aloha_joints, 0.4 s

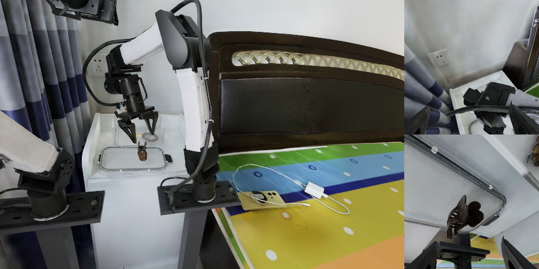R joints 37 107 79 -79 6 0, 230 -29 91, -16 -25 -96, 63 -77 10, 72. L joints -21 55 86 -57 -1 0, 248 89 422, 85 -31 -43, -34 -94 0, 92. Camera -413 -2 431, 84 -31 -44, -28 -95 14
[-0.372, 0.959, 1.502, -0.992, -0.014, -0.001, 1.00, 0.639, 1.868, 1.384, -1.371, 0.112, -0.007, 0.79]

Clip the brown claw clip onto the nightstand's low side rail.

[-0.372, 0.959, 1.502, -0.992, -0.014, -0.001, 1.00, 0.559, 1.747, 1.316, -1.261, -0.025, 0.500, 0.63]
